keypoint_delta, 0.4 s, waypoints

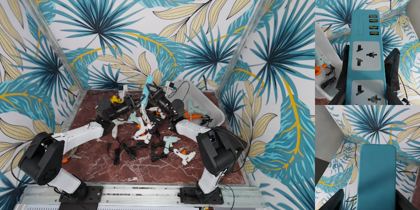R -42 487 495, -72 -34 60, -9 91 41, 72. L -65 513 451, 86 -15 48, 4 -93 -36, 46. Camera 832, 1 78 62, 100 -1 0

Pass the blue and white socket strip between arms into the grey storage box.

R497503503502497503499507501 L500500500498543516502457484
